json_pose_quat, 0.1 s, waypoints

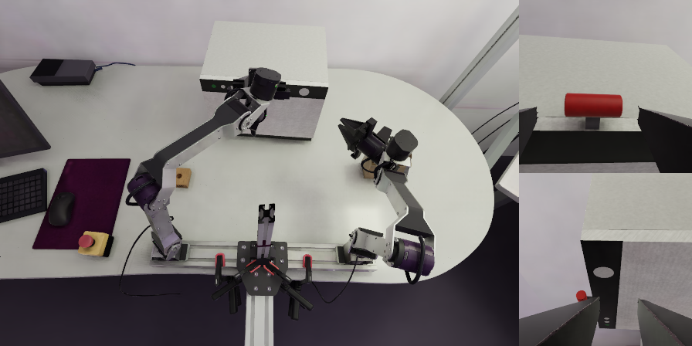R 342 -235 272, 78 62 -5, -4 -4 -100, 27. L 423 15 366, 94 -6 -34, -6 -100 2, 73. Camera -188 14 920, 48 0 -88, 2 -100 1
{"right": {"position": [0.342, -0.235, 0.272], "rotation": [0.619, -0.654, 0.313, -0.301], "gripper": 0.027}, "left": {"position": [0.423, 0.015, 0.366], "rotation": [0.024, 0.818, -0.021, 0.574], "gripper": 0.073}}

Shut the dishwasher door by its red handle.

{"right": {"position": [0.342, -0.235, 0.273], "rotation": [0.621, -0.656, 0.308, -0.299], "gripper": 0.028}, "left": {"position": [0.414, 0.015, 0.367], "rotation": [0.024, 0.821, -0.027, 0.569], "gripper": 0.074}}
